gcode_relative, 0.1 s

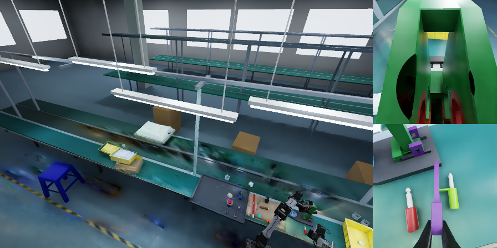R 242 -268 43, 62 -18 -76, -37 -93 -8, 14. L 414 -248 132, -8 -88 -46, -100 9 0, 27. Camera -861 589 1754, 80 25 -54, 30 -95 0

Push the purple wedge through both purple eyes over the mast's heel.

T1 G91 G1 X1.2 Y0.1 Z-2.1 A-0.6 B-0.3 C1.3 S0.0
T2 G91 G1 X0.0 Y0.0 Z0.0 A0.0 B0.0 C0.0 S0.0
